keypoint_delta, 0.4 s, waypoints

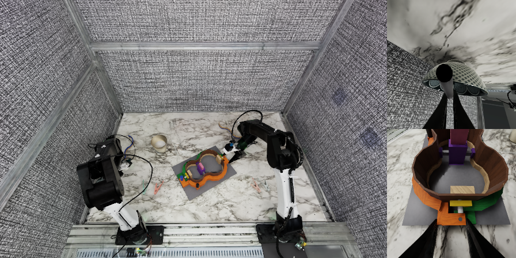R 190 848 494, -62 71 -33, -49 -2 87, 47. L -419 806 339, -44 85 -30, 76 17 -63, 8. Camera 880, 0 77 64, 100 0 0

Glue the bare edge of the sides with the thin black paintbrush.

R497497501518505482496505514 L501505498495501506507504495
